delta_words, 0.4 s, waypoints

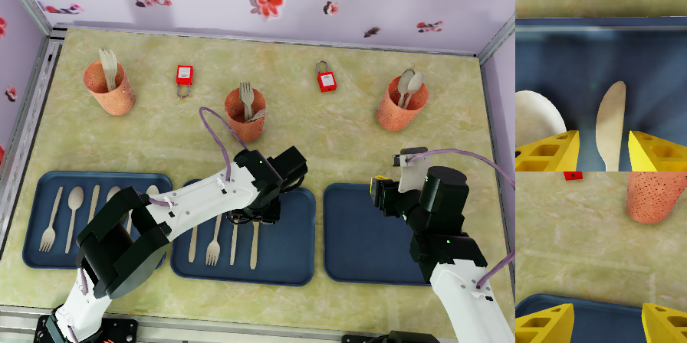R 283 763 261, -7 68 73, 100 0 10, 46. L 4 862 215, -1 100 -2, 100 1 -9, 33. Camera 879, 1 94 34, 100 -1 0

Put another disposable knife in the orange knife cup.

R away 1 tipaway 0 open 1 L right 1 down 7 away 1 tipaway 1 tipright 1 close 5
